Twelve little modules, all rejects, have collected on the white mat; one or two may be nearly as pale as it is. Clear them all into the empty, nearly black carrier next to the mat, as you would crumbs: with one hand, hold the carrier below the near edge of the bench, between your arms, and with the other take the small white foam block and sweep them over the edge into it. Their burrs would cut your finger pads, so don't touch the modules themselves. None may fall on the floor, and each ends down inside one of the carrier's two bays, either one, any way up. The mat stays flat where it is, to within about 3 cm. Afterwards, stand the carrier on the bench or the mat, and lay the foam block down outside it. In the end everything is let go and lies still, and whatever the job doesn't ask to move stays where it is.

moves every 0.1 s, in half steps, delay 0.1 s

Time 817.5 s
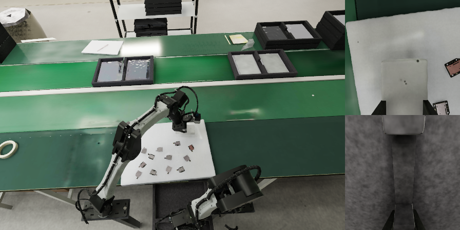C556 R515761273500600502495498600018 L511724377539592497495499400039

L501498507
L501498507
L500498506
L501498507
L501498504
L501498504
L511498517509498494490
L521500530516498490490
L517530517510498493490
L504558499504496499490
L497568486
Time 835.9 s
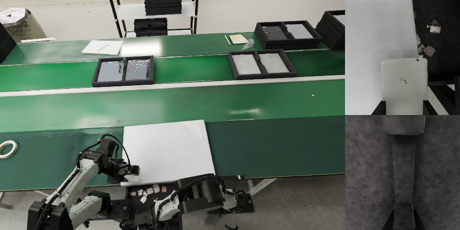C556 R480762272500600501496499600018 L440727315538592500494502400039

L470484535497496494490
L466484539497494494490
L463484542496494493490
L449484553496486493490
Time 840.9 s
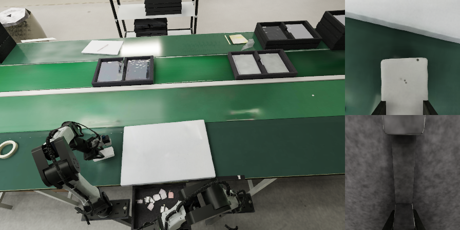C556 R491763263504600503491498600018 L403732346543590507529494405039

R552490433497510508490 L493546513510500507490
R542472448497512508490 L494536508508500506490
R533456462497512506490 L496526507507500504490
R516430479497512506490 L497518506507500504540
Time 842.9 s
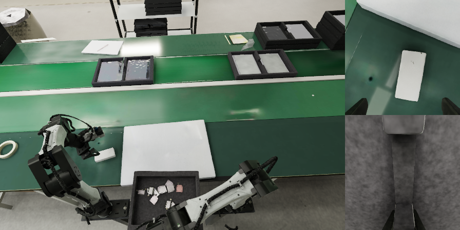C556 R498712263498600501501499600018 L398716350536591520549500413087

R516492591 L485414493499446499505
R520500592501494496490 L489426494499452499500
R522502591501492496490 L494454494499468499500
R522502588501492496490 L497472494500480500500
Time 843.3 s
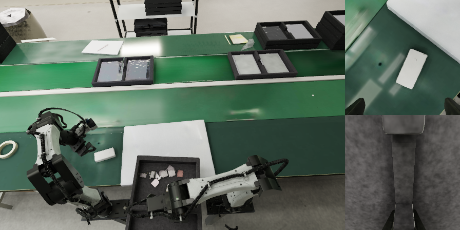C556 R498710278498600501506499600018 L395704350531591527568499427093

R519502582500492497490 L497486497500490503500
R518502584501492499490 L497488497503494506500
R518502584501492499490 L496486501506496506500
R516502582500492497490 L494486503506496506500
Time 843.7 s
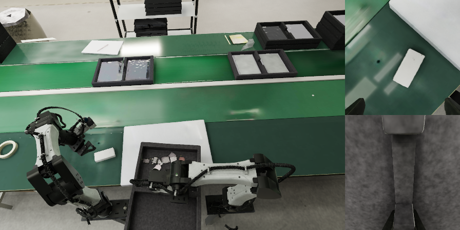C556 R499709293498600501509499600018 L395703349532591527572495431093

R515504581500496497490 L494486503506496506500
R512506581500500497490 L494486503506496506500
R508508582500508497490 L494486503507496507500
R502508585501514499490 L494486503507498507500
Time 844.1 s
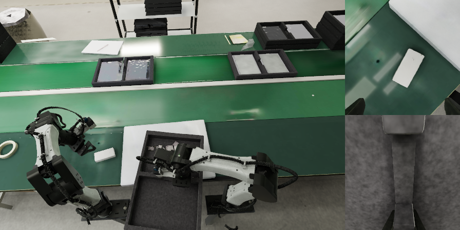C556 R502710307500600500513500599018 L395703349532591527572495431093

R499510585501526501490 L494486503507498507500
R499512585503534503490 L494486503507498507500
R496514579504540504490 L494488503507498507500
R491516576504546504490 L494486503507498507500
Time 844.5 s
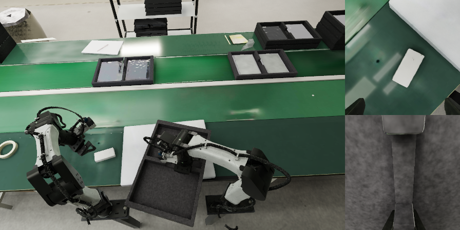C556 R505712320502600499529501596018 L395703349532591527572495431093

R484516569506550506490 L494486503507498507500
R478518566506556506490 L494486503507498507500
R473518558507558504490 L494486503507498507500
R466518553507560504490 L494486503507498507500
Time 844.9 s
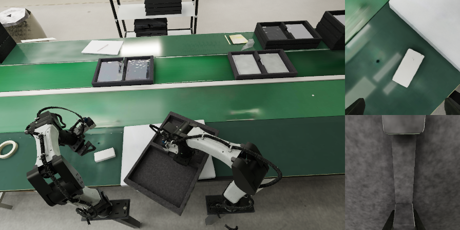C556 R506715329502600498551500586018 L395703349532591527572495431093

R457518548507562504490 L494488503507498507500
R453520543507564504490 L494492503506498506500
R447520538507564504490 L493498504
R443522533507566504490 L494502506
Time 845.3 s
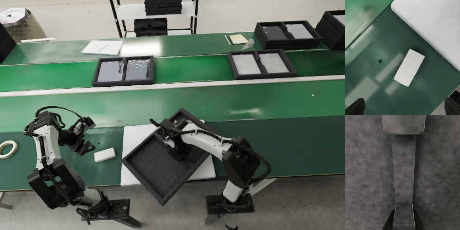C556 R502718335503600498572499570018 L395701348530591529573498431093

R439522529507566504490 L494504506
R435522525507566504490 L494504506
R433522521506564503490 L494504506
R432522519506564503490 L494504506
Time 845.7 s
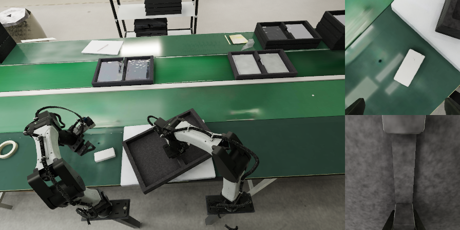C556 R495721339503600499589498545018 L395701348530591529573498432093

R439526518506560503490 L494504506
R446530516504554504490 L494504506
R457528511503544503490 L494504506
R467528510503532503490 L494504506
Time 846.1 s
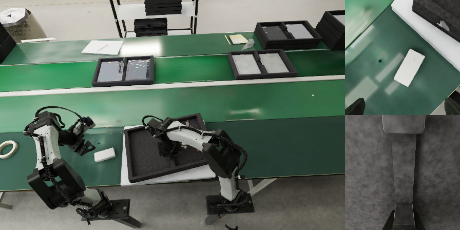C556 R488725341503600499598497521018 L395701349530591529573498432093

R472526505503520503490 L496504504
R476526504504514504490 L496504501
R477528503503510503490
R483532500501508501490 L500504497
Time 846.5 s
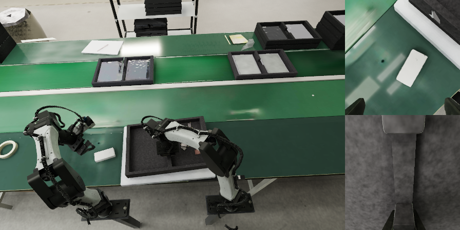C556 R486727342502600500599498511018 L394701349529591531573500432093

R487536496 L500504497
R492538491 L501504499
R494532491 L501504499
R496530490 L501504496
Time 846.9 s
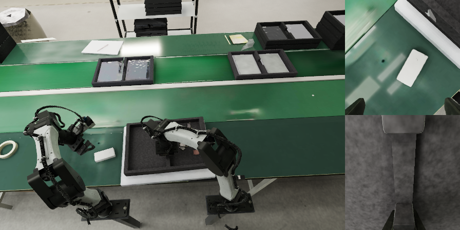C556 R485728343501600502600499509018 L394701349528591531573500432093

R496526490 L503504497
R496524490 L503504497
R497524489 L501504496
R497524489 L503504497
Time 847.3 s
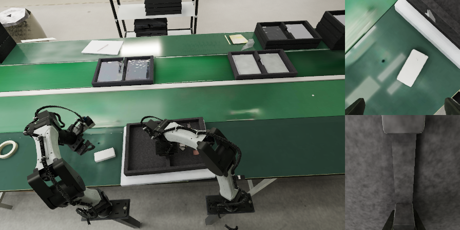C556 R485729344500600502600499509018 L394701349528591531573500432093

R497524489 L503504497
R497524489 L501504496
R497524489 L501504496
R497524489 L503504497
R499520490 L503504497
R500512494 L501504496
R504508496 L501504496
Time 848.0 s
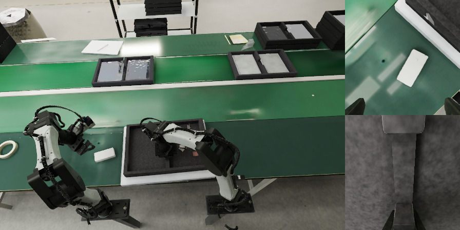C556 R484731343501600502600499508018 L394701349528591531573500432093

R504508496 L503504497
R504508496 L503504497
R504508496 L501504496
R504508496 L501504496
R504508496 L503504497
R504506496 L503504497
R504506496 L501504496
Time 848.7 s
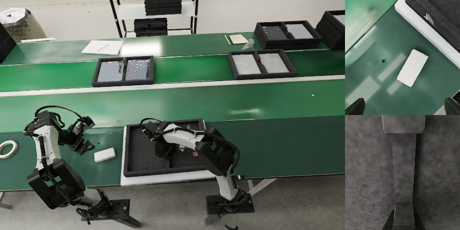C556 R484731343501600502600499508018 L394701349528591531573500432093

R504506496 L501504496
R504506496 L503504497
R504506496 L503504497
R504506496 L501504496
R504504496 L501504496
R504504496497500497520 L503504497
R504504496497500497520 L503504497
R504504496499500499518 L501504496
R503500497 L503504497
L503504497
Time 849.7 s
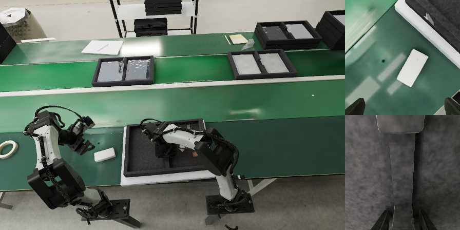C556 R484732343502600501600498508037 L394701349528591531573500432093

R503498497 L503504497
R503498497 L501504496
R503498497 L503504497
R503478497 L503504497
R503458497 L501504496
R504430499 L503504497
R506400500501498499500 L503504497
R511382509510498502512 L503504497
R524376510517498503512 L503504497
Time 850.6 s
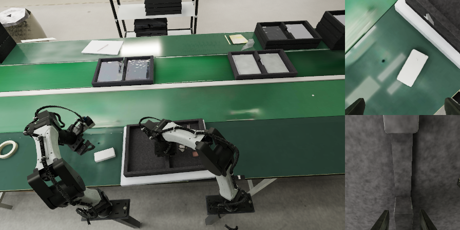C556 R484727343503600501600497507039 L394701349528591531573500432093

R545376515524498502521 L503504497
R556374526533498502515 L501504496
R569366542545498503531 L501504496
R579358552554498503523 L501502496
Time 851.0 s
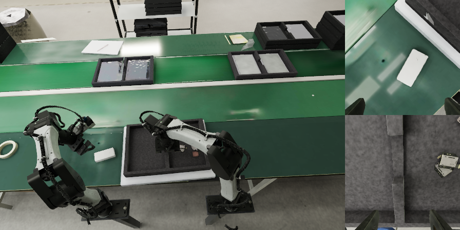C556 R487714343500600509600499507067 L394701349528591530573500432093

R577374550551498500522 L501502499
R570400540542496495510
R553440526527496490506
R539464517517496489500
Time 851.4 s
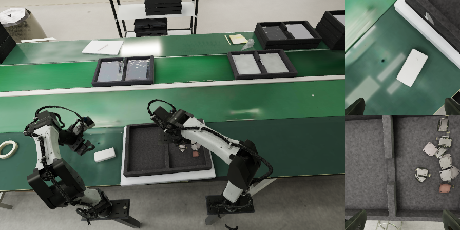C556 R493698349495596528600503506093 L394701349528591530573500432093

R532472513511496492500
R528472512511496494500
R527472510510498496500
R524472510510498496500
